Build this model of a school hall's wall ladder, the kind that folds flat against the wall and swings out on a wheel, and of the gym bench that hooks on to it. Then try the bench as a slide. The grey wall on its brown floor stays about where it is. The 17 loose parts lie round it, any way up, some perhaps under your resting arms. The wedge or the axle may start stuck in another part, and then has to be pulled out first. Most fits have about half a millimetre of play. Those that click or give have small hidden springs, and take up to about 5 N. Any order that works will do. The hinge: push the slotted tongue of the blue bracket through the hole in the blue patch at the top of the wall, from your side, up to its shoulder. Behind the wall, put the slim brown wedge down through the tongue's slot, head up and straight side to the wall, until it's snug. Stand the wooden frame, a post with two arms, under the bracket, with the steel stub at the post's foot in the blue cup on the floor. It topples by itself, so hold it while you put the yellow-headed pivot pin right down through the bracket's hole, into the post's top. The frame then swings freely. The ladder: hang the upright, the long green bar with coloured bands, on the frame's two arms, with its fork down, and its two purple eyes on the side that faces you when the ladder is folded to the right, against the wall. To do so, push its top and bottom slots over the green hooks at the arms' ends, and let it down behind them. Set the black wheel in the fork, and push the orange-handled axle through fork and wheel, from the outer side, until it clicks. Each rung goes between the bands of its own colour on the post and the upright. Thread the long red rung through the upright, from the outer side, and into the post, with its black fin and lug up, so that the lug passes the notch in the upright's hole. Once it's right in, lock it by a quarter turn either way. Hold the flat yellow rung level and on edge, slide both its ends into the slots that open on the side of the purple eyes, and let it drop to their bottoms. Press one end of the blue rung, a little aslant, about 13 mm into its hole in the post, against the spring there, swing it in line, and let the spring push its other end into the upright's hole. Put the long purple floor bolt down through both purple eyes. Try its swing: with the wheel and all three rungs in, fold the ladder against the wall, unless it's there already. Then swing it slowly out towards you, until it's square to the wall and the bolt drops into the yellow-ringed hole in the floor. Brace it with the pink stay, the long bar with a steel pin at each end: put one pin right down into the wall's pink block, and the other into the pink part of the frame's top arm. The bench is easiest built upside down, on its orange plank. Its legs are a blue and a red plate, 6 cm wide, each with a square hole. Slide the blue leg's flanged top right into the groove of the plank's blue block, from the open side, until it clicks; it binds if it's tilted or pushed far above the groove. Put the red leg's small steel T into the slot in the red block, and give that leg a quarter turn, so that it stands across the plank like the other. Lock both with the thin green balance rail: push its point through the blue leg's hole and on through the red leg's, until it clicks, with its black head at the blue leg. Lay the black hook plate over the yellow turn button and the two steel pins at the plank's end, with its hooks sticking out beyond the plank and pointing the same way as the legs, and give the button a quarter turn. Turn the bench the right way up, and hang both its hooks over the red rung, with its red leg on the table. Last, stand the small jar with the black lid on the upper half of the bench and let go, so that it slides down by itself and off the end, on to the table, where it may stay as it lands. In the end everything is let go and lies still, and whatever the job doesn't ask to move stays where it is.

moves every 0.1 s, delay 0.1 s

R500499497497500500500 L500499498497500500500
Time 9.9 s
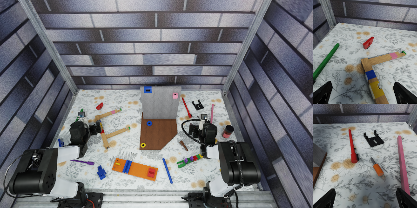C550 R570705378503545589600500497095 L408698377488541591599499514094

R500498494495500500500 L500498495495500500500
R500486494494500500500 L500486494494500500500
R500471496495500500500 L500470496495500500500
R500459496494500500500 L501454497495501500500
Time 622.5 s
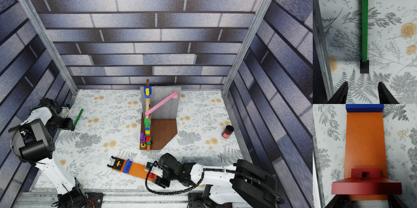C550 R504719308442580517527499596066 L371711374500597525600502490047

R520520488495499490490 L501518507
R520520488495499490490 L501513506
R521520489495499490490 L502511505
R521520489495499490490 L502511504
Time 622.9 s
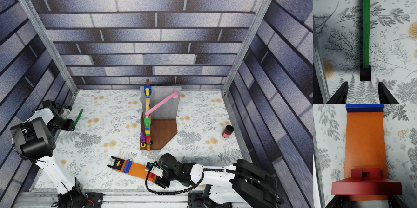C550 R504719308442580517527499596066 L371715375500597525600502490047

R521520489495499490490 L503513504500500500500
R520520489495499490490 L503513503
R520520488495499490490 L503511503
R521520488495499490490 L503508502
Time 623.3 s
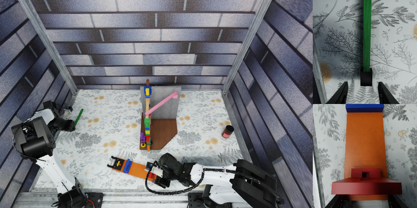C550 R504719308442580517527499596066 L371717375501597525600502490047

R521520489495499490490 L503507502
R521520489495499490490 L503508502499500500500
R521520489495499490490 L503507502
R520520489495499490490 L503507502
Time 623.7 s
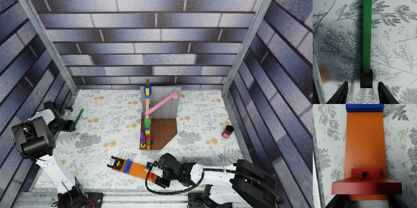C550 R504719308442580517527499596066 L371718375501597525600502490047

R520520488495499490490 L502505502
R520520489495499490490 L502503503
R521520489495499490490 L502503503
R521520489495499490490 L502503503
R521520489495499490490 L502503503
R520520489495499490490 L502503503
R520520488495499490490 L502502503
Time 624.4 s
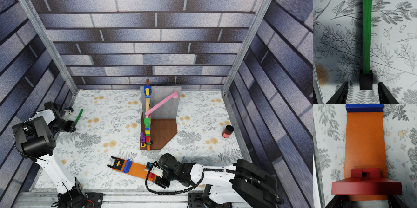C550 R504719308442580517527499596066 L371719375501597524600501490047

R520520488495499490490 L502501503
R521520489495499490490 L501500502
R521520489495499490490
R521520489495499490490 L499500501500499500460
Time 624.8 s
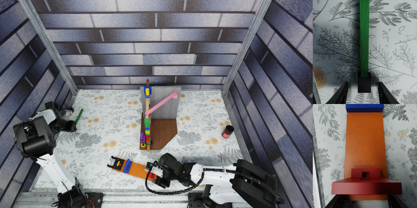C550 R504719308442580517527499596066 L371719375501597524599501490047

R521520489495499490490 L500500500500499500460
R520520489495499490490 L500500500500499500471
R520520488495499490490 L500500500500500500483
R520520488495499490490 L500500500500500501483
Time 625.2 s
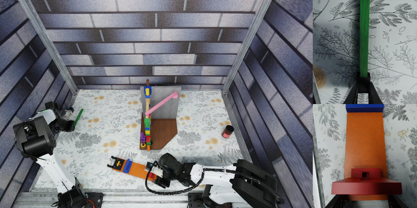C550 R504719308442580517527499596066 L371719375501597524600501491017

R521520489495499490490 L500500500500500501483
R521520489495499490490
R521520489495499490490
R520520489495499490490
R520520488495499490490
R521520488495499490490
R521520489495499490490
R521520489495499490490
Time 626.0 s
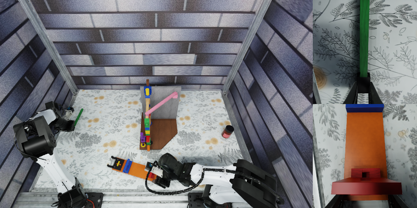C550 R504719308442580517527499596066 L371719376500597525600502491017

R521520489495499490490
R520520488495499490490 L502493496498500499490
R520520488495499490490 L503487493497500498490
R521520489495499490490 L503476494497501499490
R521520489495499490490 L503466495498502499490
R521520489495499490490 L509464493499509500490
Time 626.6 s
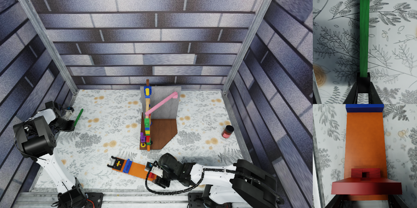C550 R504719308442580517527499596066 L372718374502598521600500491017

R520520489495499490490 L515463493501516501490
R520520488495499490490 L525469487500525501490
R520520488495499490490 L533476483499531500490
R521520489495499490490 L540483476499536498490
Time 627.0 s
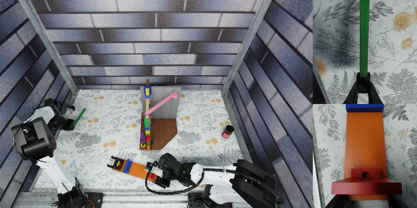C550 R504719308442580517527499596066 L377711372503598520597502474017

R521520489495499490490 L545489470498538496490
R521520489495499490490 L545489468499540496490
R520520488495499490490 L544487469501541496490
R520520488495499490490 L543486469502542496490
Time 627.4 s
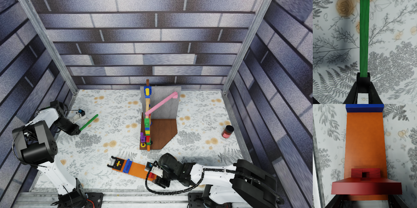C550 R504719308442580517527499596066 L390710363511599512581498441017

R521520489495499490490 L542486469503542495490
R521520489495499490490 L540487468503542495490
R521520489495499490490 L540489467503542495490
R520520489495499490490 L538490465504542495490
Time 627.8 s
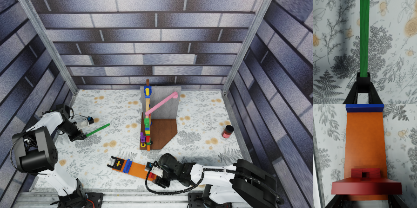C550 R504719308442580517527499596066 L401709354517598507552497415017

R520520488495499490490 L537491465504542495490
R520520488495499490490 L534493465504540495490
R521520489495499490490 L532495466503539495490
R521520489495499490490 L529498467502535495490
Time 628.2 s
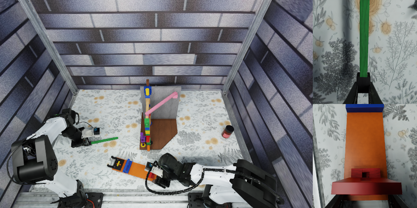C550 R504719308442580517527499596066 L411709344520598503516499401017

R521520489495499490490 L526499468502532495490
R521520489495499490490 L523500471501527495490
R520520488495499490490 L521501474501523495490
R520520488495499490490 L519501479500518495490
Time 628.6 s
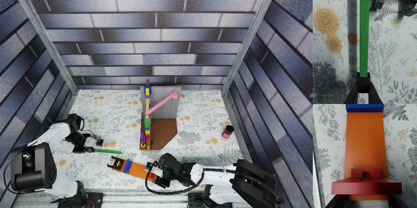C550 R504719308442580517527499596066 L417711336521598498488500401017

R520520489495499490490 L517502481500515495490
R521520489495499490490 L514500487500510496490
R521520489495499490490 L512499491500507496490
R521520489495499490490 L509498491499505497490
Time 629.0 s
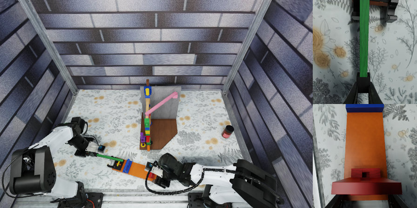C550 R504719308442580517526499596066 L420712332522597495478500402017

R520520489495499490490 L507498491499504497490
R520520488495499490490 L505498492499503497490
R520520488495499490490 L504498493499503498490
R521520489495499490490 L504497494500503498490
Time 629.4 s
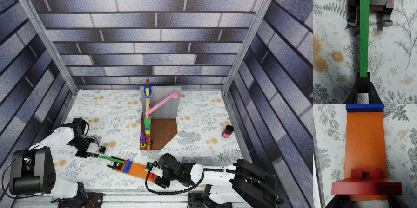C550 R504719308442580517526499596066 L421713331523597495477500403017

R521520489495499490490 L503497494499503498490
R521520489495499490490 L503497495499503498490
R520520489495499490490 L503497495499503498490
R520520488495499490490 L503497495499503498490
R520520489495499490490 L503497495499502498490
R521520489495499490490 L503497495499502498490
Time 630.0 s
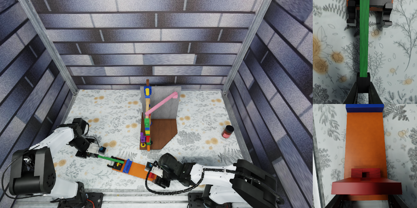C550 R504719308442580517526499596066 L422713331523597495476500403017

R521520489495499490490 L503497495499502498490
R521520489495499490490 L503497495499502498490
R521520488495499490490 L503497495499502498490
R520520488495499490490 L503497495
R521520489495499490490 L503497495
R521520489495499490490 L503497495
R521520489495499490490 L503498496
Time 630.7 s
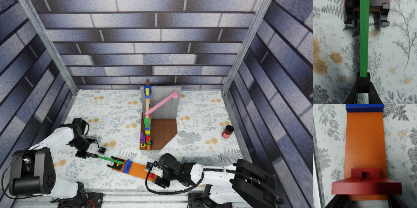C550 R504719308442580517526499596066 L422712330524597494475500403017

R520520488495499490490 L502499498
R520520488495499490490 L502500499
R521520489495499490490
R521520489495499490490
R521520490495500490490 L503501499
R521520491495501490490 L505502498
R521520491495500490490 L506502497
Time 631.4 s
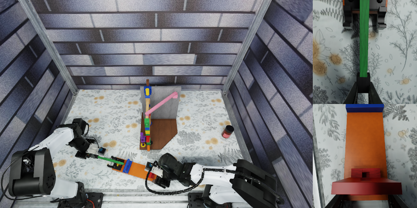C550 R504719308442580517526499596066 L422712329524597493474500404017

R521520490495500490490 L506501499
R521520490495500490490 L506499501
R520520489495500490490 L506499502
R520520490495500490490 L506500502
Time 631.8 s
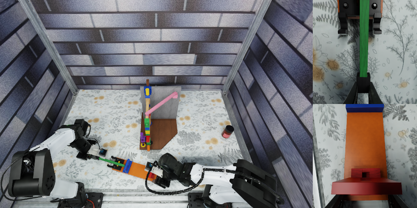C550 R504719308442580517526499596066 L424712328524597492472499404017

R520519490495500490490 L506500502501498499490
R520519491495500490490 L506500502
R520519490495500490490 L507500502
R520519490495500490490 L508500501
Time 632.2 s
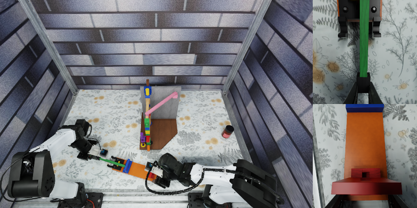C550 R504719308442580517526499596066 L425712328524597493471500404017

R500500500500500500490 L500500500500500500490
L500500500
R502500499
R503500499
R503500500
R506503498499500497490 L500500500
R508505497498500496490 L499500500
R510507496497500495490
R513509495497501494490 L499500500
R514511493497500493490 L499500501500500500490
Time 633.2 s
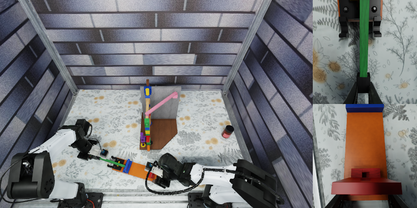C550 R504719308442580517526499596066 L425712328523597493471501404017

R514511493496500493490
R514511494497501493490
R514511494497500493490 L499501502499498499490
R514511494497500493490 L500501502
R515511495497501493490 L500501502499497499490
R514511494497500493490 L500501503499497499490
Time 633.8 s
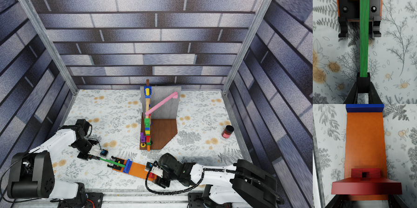C550 R504719308442580517526499596066 L425712328523597493470500404017

R514511494497500493490 L500501504499497498490
R514511494497500493490 L500501504500497498490
R514511494497500493490 L500500504500497499490
R514511494497500493490 L501500504
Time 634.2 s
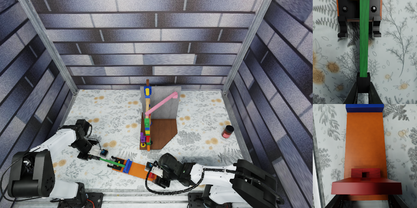C550 R504719308442580517526499596066 L425713328524597492471499404017

R514511494497500493490 L500500504
R513511494497500494490 L500500504
R512510494497500494490 L500500504
R512510494497500494490 L500500504
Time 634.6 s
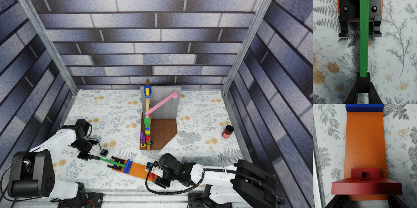C550 R504719307443580517526499596066 L425713328524597492471500404017

R512510494497500494490 L499500504
R512510494497500494490 L499500504
R512510494497500494490 L499500504
R511510494497500494490 L499500504
R511510494497500494490 L499500504
R511510495497500494490 L499500504
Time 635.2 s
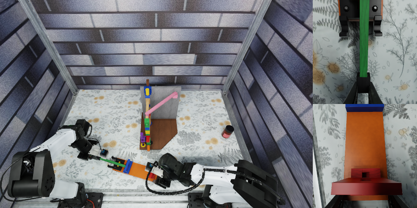C550 R504719307443581516526499596066 L425713328525597492472499404017

R511510495497500495490 L499500504
R511510495497500495490 L499500504
R511510495497500495490 L499499504
R511510495497500495490 L499499504
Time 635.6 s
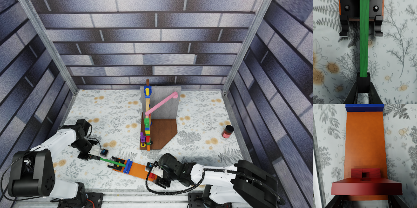C550 R504719307443581516526499596066 L425713328525597492473499404017

R511510495497500495490 L499499504
R511510494497500495490 L499499504
R511510495497500495490 L499499504
R511510495497500495490 L499499504
R511510495497500495490 L500499503
R511510495497500495490 L500499503
R511510495497500495490
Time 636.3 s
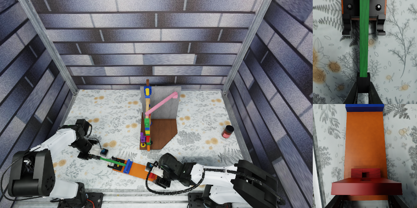C550 R504719307443581516526499597066 L425713329525597493473500404017

R511510495497500495490
R511510495497501495490
R511510495497501495490
R511510495497501495490
R511510495497501495490 L501500499500499500490
R511510495497501495490 L502500498500497500490
R511510495497501495490 L503500498
R511510495497501495490 L503500497
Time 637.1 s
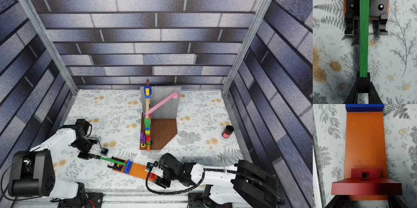C550 R504719307443581516526499597066 L425713329525597493475500403017

R511510495497501495490 L504500496
R511510495497501495490 L504500496
R511510495497501495490 L504500495
R511510495497501495490 L505499495
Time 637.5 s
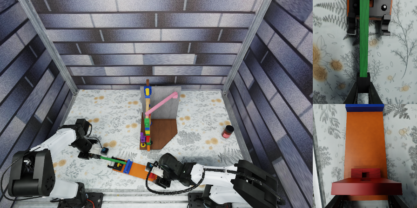C550 R504719307443581516526499597066 L425713329524597494477499403017

R510510495497501495490 L506499495
R510510495497501495490 L506500494
R510510495497501495490 L506500494
R510510495497501495490 L506500494
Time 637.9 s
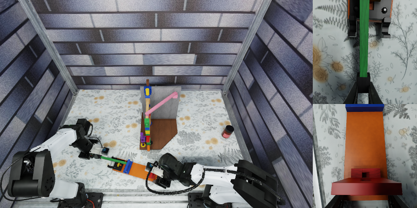C550 R504719307443581516526499597066 L426712330524597494477500403017

R510510495497501495490 L507501493
R510510495497501495490 L508501493
R510510496497501495490 L510501492
R500500500500500500490 L500500500500500500490
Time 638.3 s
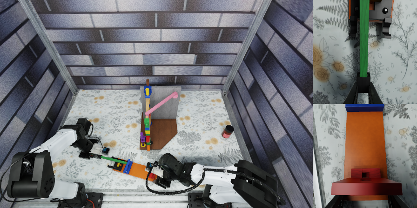C550 R504719307443581516526499597066 L426712330523597495477501403017

hold
R500499500
L502500499
L502500499
L501501499500503499490
L501502498499504498490
L501501496500504498490
L500501494500503498490
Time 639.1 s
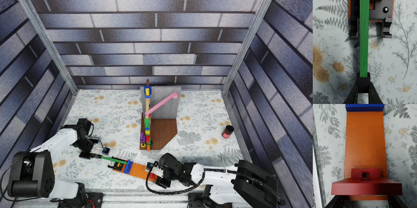C550 R505719307443581516526499597066 L426712330523597494476500403017

L501500494500503499490
L501500492
L501500492
L501500492
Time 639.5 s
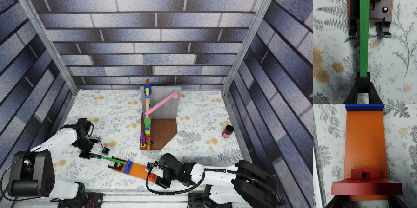C550 R505719307444581516526499597066 L426712330524597495476501403017

L502501492
L502501492
L503501493
L502501493
L502501493
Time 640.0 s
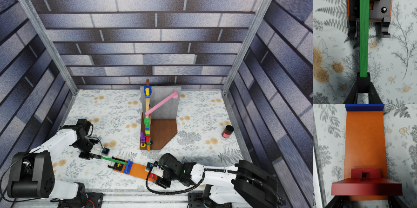C550 R505719307444581516526499597066 L426712329524597495475501403017

L502501494
L502501494
L502501494
L502501494
L502501494
L502501494
L502501495
L502501495
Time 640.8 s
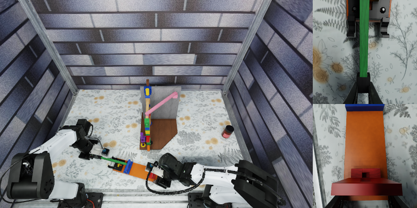C550 R505719307444581516526499597066 L426712329524597495475501403017

L501501496
L501501496
L501501496
L501501496
L501501496
L501501496
L501501496
L501501496
L501501496
L501501496
L502500497
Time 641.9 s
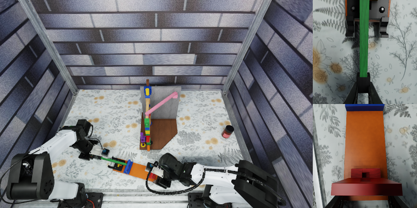C550 R505719307444581516526499597066 L426712328524597495475501403017

L502500498
hold
L498498503
L498498503
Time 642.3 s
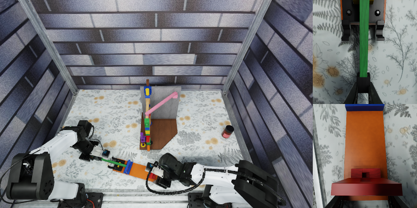C550 R505719307444581516526499597066 L427713327524597493473500404017

L498498503
R502502499499500499490 L499499502
R504504498499500498490 L501499501
R506506497498500497490 L502499500500499499490
R509508496498500496490 L503499499
R510509495497500495490 L504499498
R511510495497500494490 L504499497
R511510495497501494490 L505499497
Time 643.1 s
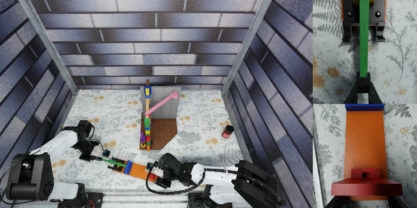C550 R505719307444581515525499597066 L428713327524597493473500404017

R511510496497501495490 L505500497
R511510496498501495490 L506500497
R511510496498501495490 L507500497
R511510496498501495490 L507499498
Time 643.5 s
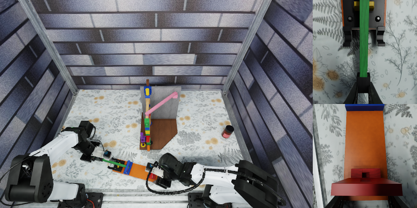C550 R505719307444581515524499597066 L430713326524597493473500404017

R511510496497501495490 L507499498
R511510496497501495490 L508499498
R511510496498501494490 L508499498
R511510496498502494490 L507499499
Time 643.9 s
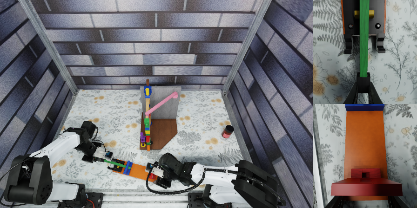C550 R505719307444581515524499597066 L432713325524597493473500404017

R511510496498502495490 L507499499
R511510497497502495490 L508499499
R512510497497503495490 L508499499
R511510496497502495490 L508499499
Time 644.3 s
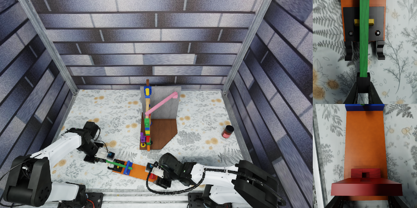C550 R505719307444581514524499597066 L435713324524597493472500404017

R511510496497502495490 L508499499
R511510496497502495490 L508499499
R511510496497502494490 L508500499
R511510496498502494490 L509500500
